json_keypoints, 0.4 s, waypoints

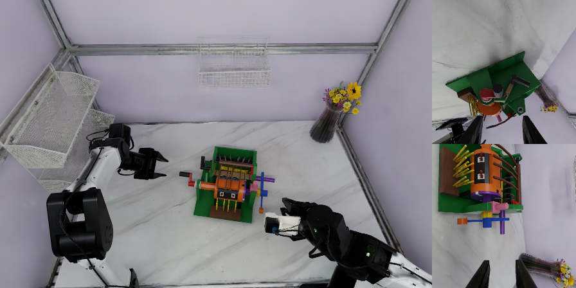R 207 -154 200, 80 34 -48, 55 -11 83, 26. L 380 228 155, 27 -63 -73, 88 -15 46, 44. Camera -116 60 878, 64 -2 -77, -2 -100 0
{"right": {"points": [110.7, -195.5, 258.5, 194.8, -151.9, 181.4, 219.9, -157.0, 219.4]}, "left": {"points": [347.1, 303.8, 242.6, 408.2, 223.5, 170.2, 351.8, 233.0, 140.6]}}

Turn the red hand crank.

{"right": {"points": [110.5, -195.4, 258.1, 194.7, -152.0, 180.9, 219.7, -157.1, 219.0]}, "left": {"points": [332.4, 308.0, 260.8, 389.3, 223.7, 189.3, 332.0, 234.3, 160.7]}}
